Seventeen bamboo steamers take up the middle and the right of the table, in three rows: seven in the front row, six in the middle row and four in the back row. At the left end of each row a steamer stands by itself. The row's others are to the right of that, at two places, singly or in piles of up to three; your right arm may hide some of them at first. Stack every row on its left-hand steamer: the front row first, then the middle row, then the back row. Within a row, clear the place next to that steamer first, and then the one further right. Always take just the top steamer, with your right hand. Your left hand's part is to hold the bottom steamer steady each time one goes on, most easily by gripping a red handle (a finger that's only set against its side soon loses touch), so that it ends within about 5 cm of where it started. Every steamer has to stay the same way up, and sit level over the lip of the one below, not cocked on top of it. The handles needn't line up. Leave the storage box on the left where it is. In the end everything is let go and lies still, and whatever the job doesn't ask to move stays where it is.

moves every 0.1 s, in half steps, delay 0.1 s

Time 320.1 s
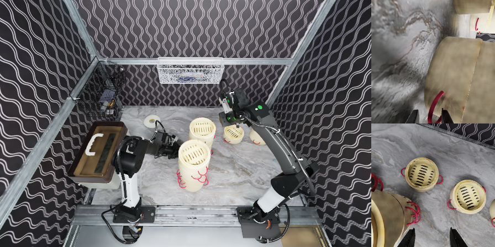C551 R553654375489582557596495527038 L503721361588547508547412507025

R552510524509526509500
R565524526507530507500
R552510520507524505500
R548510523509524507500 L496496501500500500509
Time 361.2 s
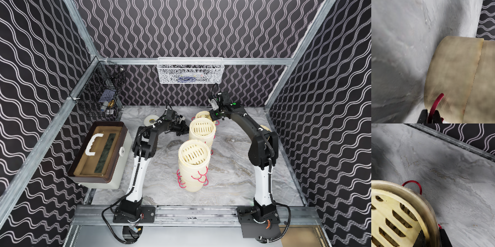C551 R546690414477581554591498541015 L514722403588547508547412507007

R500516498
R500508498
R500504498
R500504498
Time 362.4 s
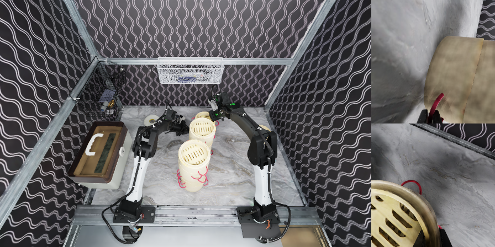C551 R546692414478582553591499541015 L514722403588548508547412507007

R501502496
R501502494
R501502496
R501502496
R501502496
R501502494
R501502494
R501502494
R501502496
R501502496
R501502496
R501502496
R501502496
R501502496498500500525
R501502496498500500525
R501502496498500500522
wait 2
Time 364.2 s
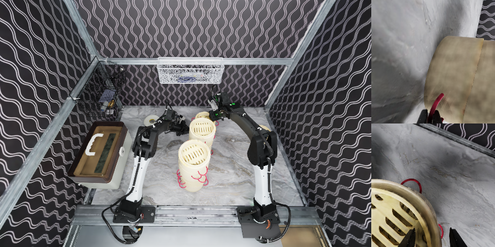C551 R546692414478582553591499541037 L514722403588548508547412507007

hold
R500482498502500502500
R500462498
R499430496507500503500
R499404496511500504500
R522396486509508503500
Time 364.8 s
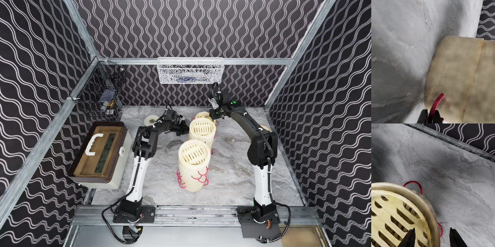C551 R546685414477581555591499540037 L514722403588548508547412507007

R545390477509516503500
R574414470507524503500
R594434467508530501500
R611456469508532501500
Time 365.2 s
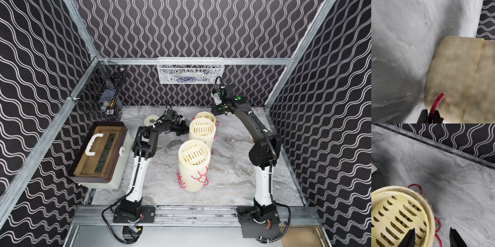C551 R551676411479580557594501534037 L514722403588548508547412507007

R609476475508534499500
R602486482512532500500
R597486487514532500500
R597482487516532500500
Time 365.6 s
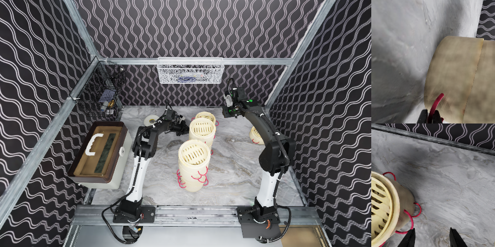C551 R567679406488582556598501519037 L514722403588548508547412507007

R598474491520532499500
R597476489520532499500
R597478489518532499500
R597480489518532499500
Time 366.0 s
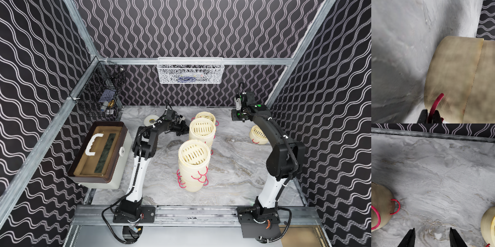C551 R581681403497581559600501504037 L514722403588548508547412507007

R597484489518532497500
R599488485518532497500
R599486485517532495500
R597486485517532495500
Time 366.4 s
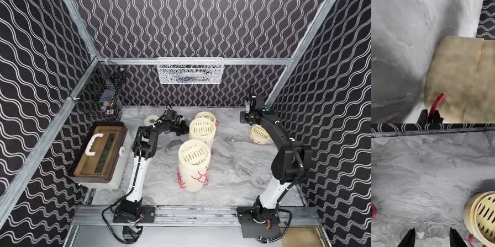C551 R594684400505580560600501491037 L514722403588548508547412507007

R597486485517532495500
R597488485517530495500
R599490483516530496500
R599490483515532494500
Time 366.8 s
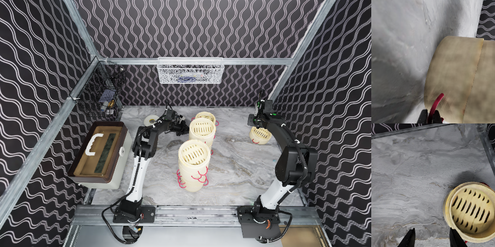C551 R610688397515579560597501474037 L514722403588548508547412507007

R597490483515532494500
R596492481517532491500
R596494481517532491500
R598496479515532492500
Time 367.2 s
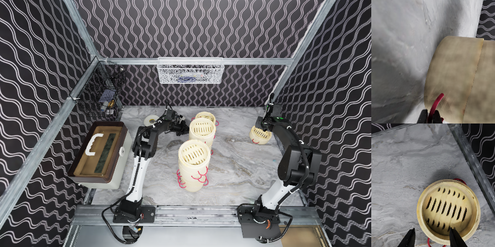C551 R624692394524578558592501460037 L514722403588548508547412507007

R596494481515532492500
R587504485513528492500
R573518485511526492500
R559526487507522493500
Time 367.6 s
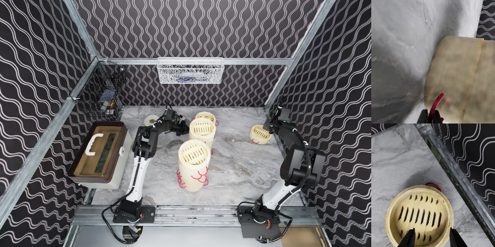C551 R635693392532576557586502449037 L514722403588548508547412507007

R543526491505516493500
R532528495503512493500
R521528495501508496500
R517528495499506496500
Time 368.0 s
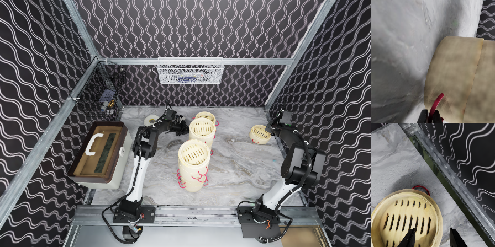C551 R640698391536575556583502444037 L514722403588548508547412507007

R517526493499506496500
R517524493499506496500
R515520492499506496500
R515520494499506496500
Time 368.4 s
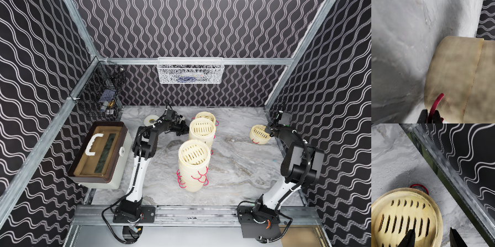C551 R640701391536576555583502444038 L514722403588548508547412507007

R515522492499506496500
R515522492499506496500
R513518490499506496500
R513512492501506494500
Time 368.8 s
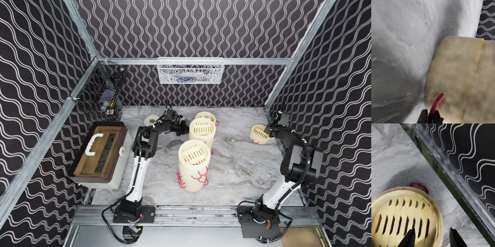C551 R640703391535577554582502443038 L514722403588548508547412507007

R515508492501506494500
R515508492501504494500
R513506492501504494500
R513506492501504496500
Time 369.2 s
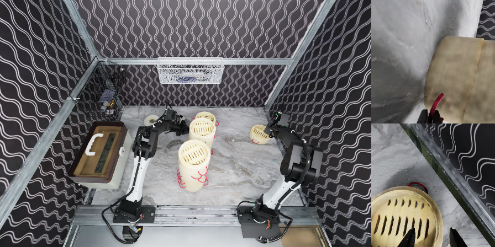C551 R640703391536576554582502443038 L514722403588548508547412507007

R513506492499504496500
R513506492499504496500
R513506492499504494500
R513506492499504494500
R513506492499504496500
R513506492499504496500
R513506492499504496500
R513506492499504496500
R513506492499504496500
R511506492499504496500
R507504495
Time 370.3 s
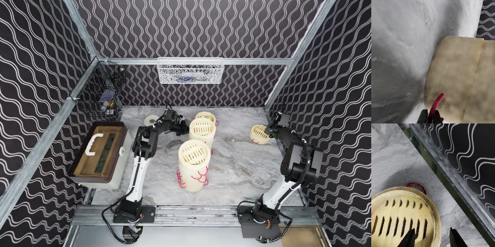C551 R641704390537576553582501442038 L514722403588548508547412507007

R504502497
hold
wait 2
R507516503
R513530506
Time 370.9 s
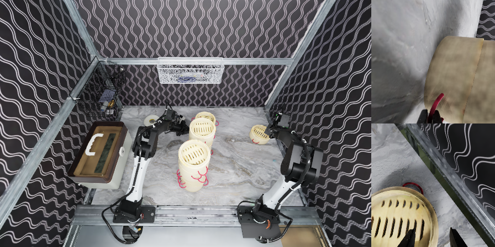C551 R642704390538576553581501442038 L514722403588548508547412507007

R513530506
R511530506
R507522509
R504516512
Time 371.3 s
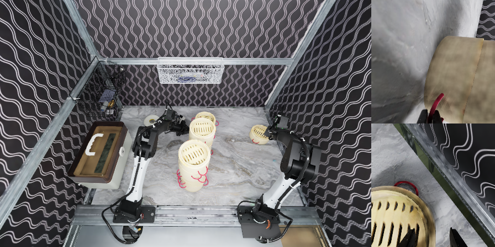C551 R644710391538576552581500441038 L514722403588548508547412507007

R504518510
R503516508
R503516508
R503510506
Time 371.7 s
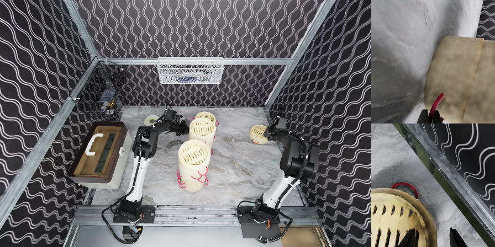C551 R644713392538576552581500441038 L514722403588548508547412507007

R503510506
R503512506
R503512504
R500510502
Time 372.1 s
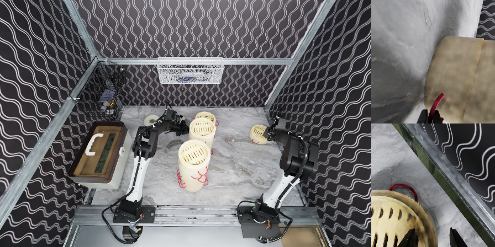C551 R645714392538576553580501441038 L514722403588548508547412507007

R500506502
R500500502
hold
hold
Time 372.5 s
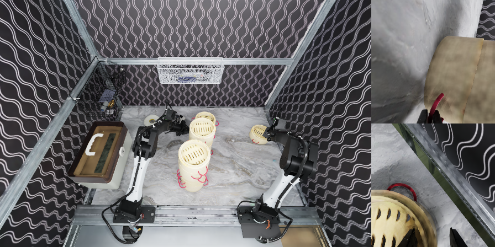C551 R645715392539576553580500441038 L514722403588548508547412507007

hold
R500502502500498498462
R498502502500498498462
R500502500500498500481
R496504499500498500486
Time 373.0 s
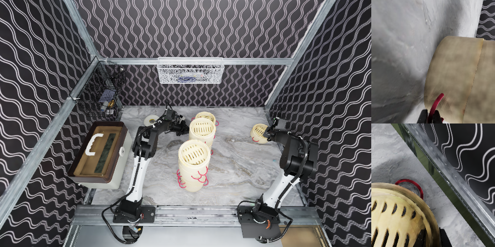C551 R645715392539575553581500441015 L514722403588548508547412507007

R496502499500498500486
R496502499500500502486
R498490500
R498476502502500500490
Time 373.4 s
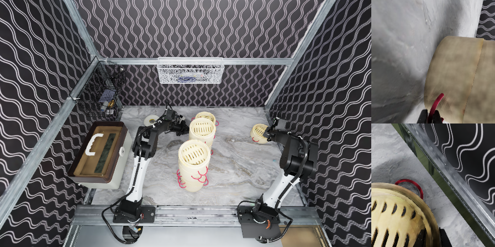C551 R645715393539575553581500441015 L514722403588548508547412507007

R499448506506500499490
R502422510508500499490
R480390517510492496490
R460358526514484496490
R424344534517474495490
R430370531516476496490
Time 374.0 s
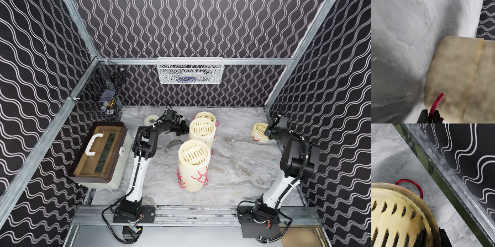C551 R643705394538575555583499444015 L514722403588548508547412507007

R407388527512472498490
R410412520508472501490
R405414517506472501490
R404402521510472500490
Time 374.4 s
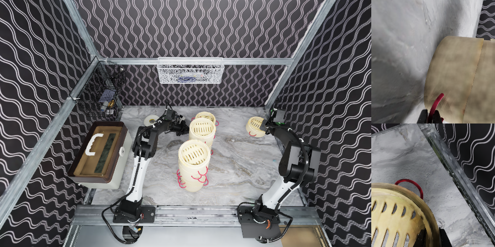C551 R630697396531575559589498455015 L514722403588548508547412507007

R430406519514480500490
R432404517514480500490
R427408515512480500490
R412404518512476500490
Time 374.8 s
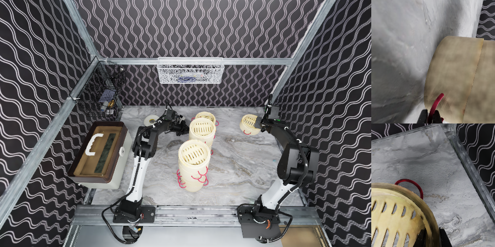C551 R620692399525574562593498464015 L514722403588548508547412507007

R426410516514480500490
R427408511514480502490
R427408509514480502490
R415402513514476502490
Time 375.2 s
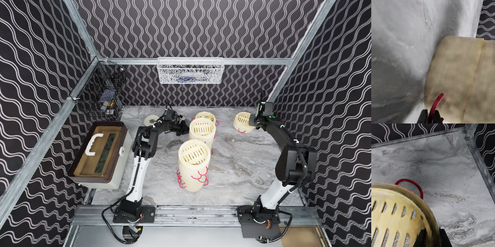C551 R609687401520574564596498473015 L514722403588548508547412507007

R427408511514480502490
R423408510514478502490
R424410508512478502490
R412408509512476502490
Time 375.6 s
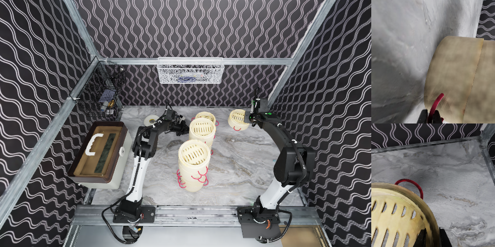C551 R599681403514573567598498482015 L514722403588548508547412507007

R426418507513480504490
R424426508511480504490
R422434506507480503490
R410428510507476503490
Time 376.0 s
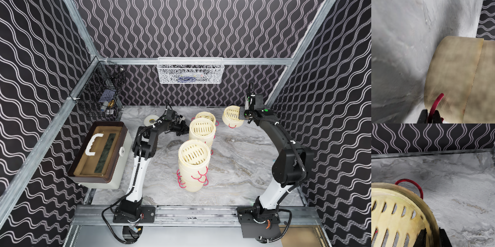C551 R589674404507571570600498491015 L514722403588548508547412507007

R425440510507480503490
R424452506505478503490
R424458506501478504490
R410452510503476504490
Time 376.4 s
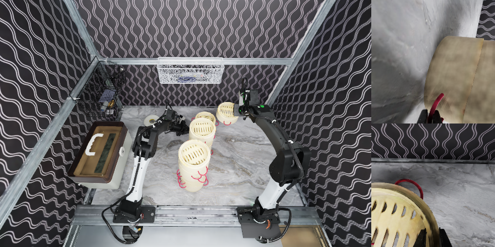C551 R578668406501570571600498501015 L514722403588548508547412507007

R422454506505478503490
R419454502505478505490
R420454504503478504490
R406448510505476503490
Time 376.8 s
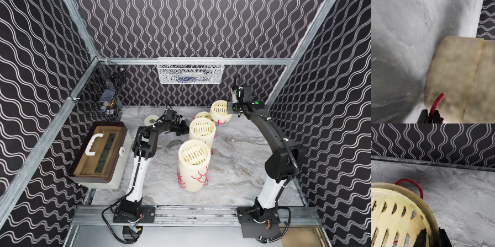C551 R567664409494570571599498510015 L514722403588548508547412507007

R420458504505478503490
R419476500501478504490
R422490504501478504490
R429490509501480504490
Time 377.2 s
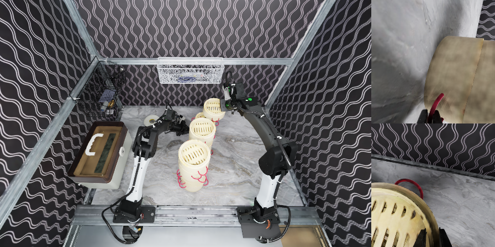C551 R556662411488569571598497519015 L514722403588548508547412507007

R442508503499482504490
R460514500499488504490
R476516502501492504490
R480508501503494504490
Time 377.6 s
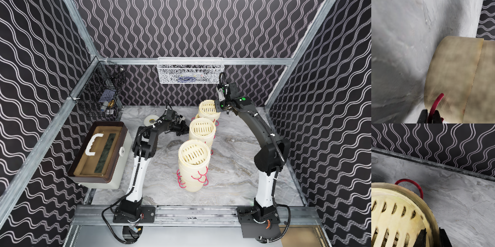C551 R551667412485572568597497525015 L514722403588548508547412507007

R478508503503494506490
R479502507505494505490
R479500507505494507490
R479502507505494505490
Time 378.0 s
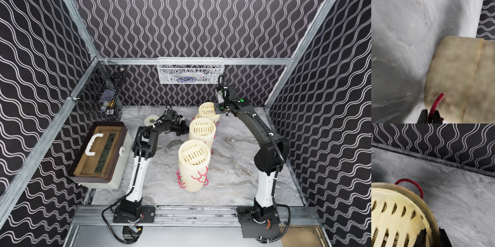C551 R551671412485573567597497525015 L514722403588548508547412507007

R479502507503494506490
R479500507503496506490
R479498505503496506490
R481494505505496507490
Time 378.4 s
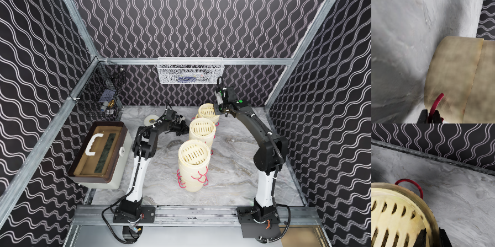C551 R551674412485574566597497525015 L514722403588548508547412507007

R481492505505496507490
R480492503505496507490
R480488503505496507490
R480486503505496507490
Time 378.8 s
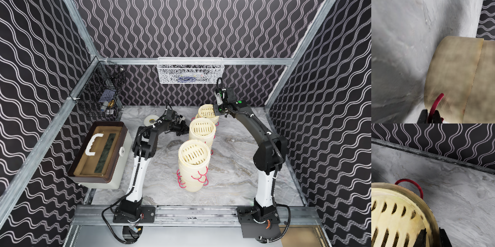C551 R551675413485574566597497525015 L514722403588548508547412507007

R480484503505494507490
R480484503505496507490
R480484503505496507490
R480484503505496507490
R480484503505496505490
R482484503505496505490
R482486501505496505490
R482486501505496505490
R482486501503496506490
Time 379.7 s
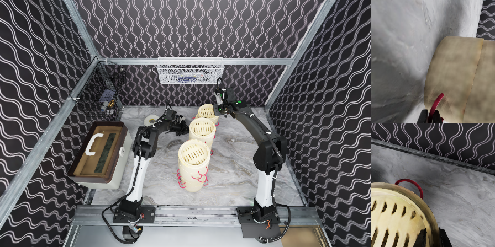C551 R550675413485573566597497525015 L514722403588548508547412507007

R484486500503496506490
R484486500503496506490
R484486500503496506490
R484486500503496506490
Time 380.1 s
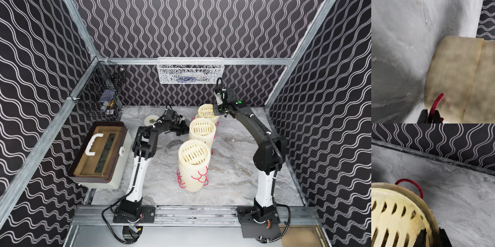C551 R550675413484574566597497526015 L514722403588548508547412507007

R484486500503496504490
R486486500503496504490
R486486500503496504490
R486486500503496504490
R486484500503496506490
R486484500503496506490
R486484500505498503490
R488484500
R490484502
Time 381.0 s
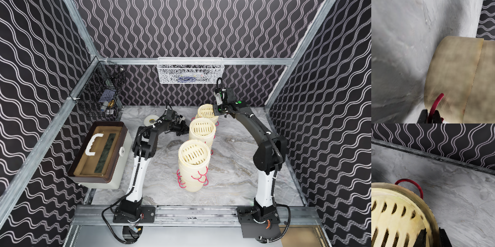C551 R549675413483574566596498526015 L514722403588548508547412507007

R490484502
R492484501
R492486501
R492488501502498502490
R490490500
R490492498502498500490
R487496496500500498490
R487498496499500496490
R489502496
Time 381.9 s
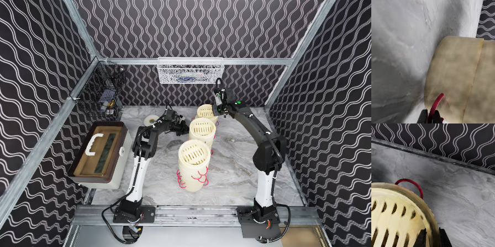C551 R548676413483574565596498527015 L514722403588548508547412507007

R493500497497500496490
R498500498
R500502498497502496490
R500502498
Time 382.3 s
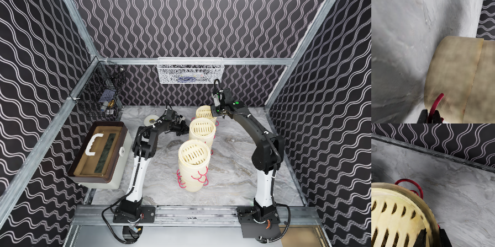C551 R547678412483575564596498528015 L514722403588548508547412507007

R500502498497502496490
R500502498
R500506498
R498504498497500496490
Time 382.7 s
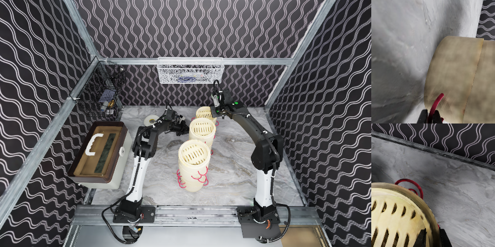C551 R547679413484576563596497528015 L514722403588548508547412507007

R498504498
R498504498
R499504496
R497502496
R499504496
R497504496
R497504496
R497504496
R499504496
R497502496
R497502496
R497504496
R499504496
R499504496
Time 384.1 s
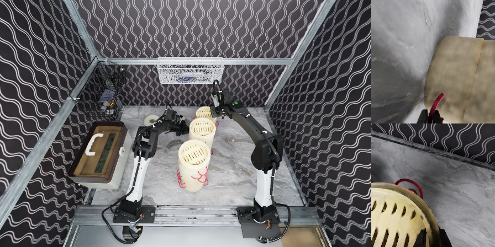C551 R547679413485576563596497527015 L514722403588548508547412507007

R499504496
R499504496
R497504496
R500504498
R500502498
R499504496
R499502496
R499504496
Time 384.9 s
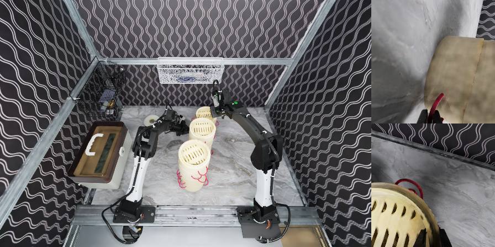C551 R547680413485576563596496527015 L514722403588548508547412507007

R499502496
hold
R499502496
R499502496498500500526
R499502496498500500526
R499502496498500500522
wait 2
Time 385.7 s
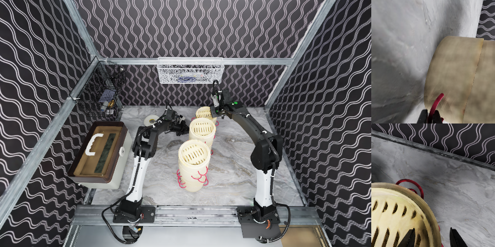C551 R547680413485576563596496528038 L514722403588548508547412507007

hold
R501484496
R501464496502500502500
R501434496507500503500
R503414491509500503500
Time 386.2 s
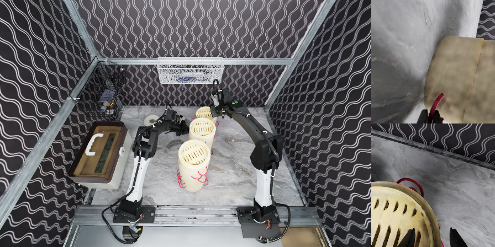C551 R547677412485576563596496528038 L514722403588548508547412507007

R503428491507500503500
R514426486
R527430480
R535426478
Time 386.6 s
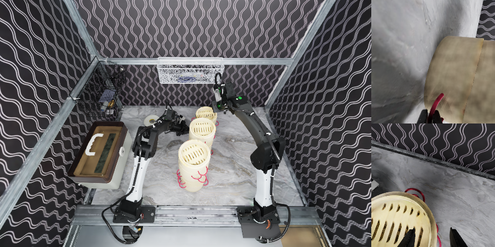C551 R547664411484573566596497527038 L514722403588548508547412507007

R557452479 L500500500500500500519
R581490477491500497500 L500500500500500500519
R597514473487500496500 L500500500500500500511
R598498469493498497500
